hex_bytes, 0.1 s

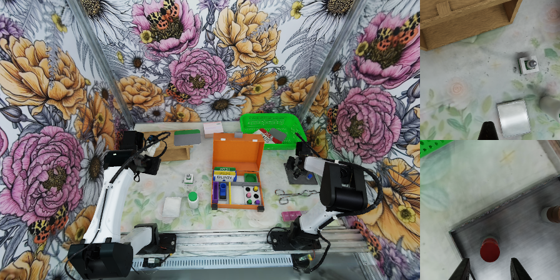R 460 836 514, 23 87 43, 88 1 -48, 39. L -235 646 402, 11 88 46, 97 0 -23, 0. Camera 881, 0 76 65, 100 0 0

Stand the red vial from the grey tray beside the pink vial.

7FF80381C7FA7EC7FD946800800800800800800FFA
